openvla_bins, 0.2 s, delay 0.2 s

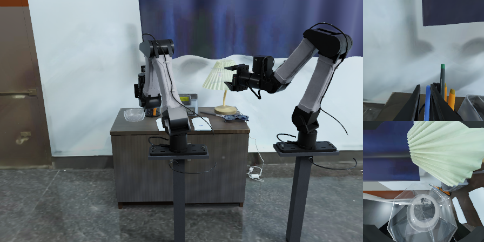R 196 -194 1358, -60 -26 76, 2 94 34, 60. L -169 -171 1534, -7 -39 92, 100 -5 6, 21. Camera 691, -1 -94 -35

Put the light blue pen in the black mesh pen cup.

128 128 128 128 128 128 134 131 126 128 117 131 128 76
